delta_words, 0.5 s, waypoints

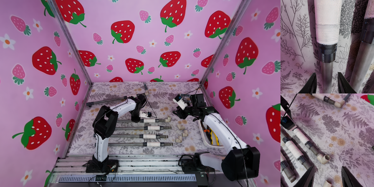R 239 719 443, -49 72 49, 71 1 70, 48. L -48 858 446, -1 100 1, 1 1 -100, 36. Camera 894, -1 77 64, 100 2 0

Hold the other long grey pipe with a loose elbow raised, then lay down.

R right 0 tipaway 0 close 1 L right 2 down 31 away 1 tipaway 0 open 1
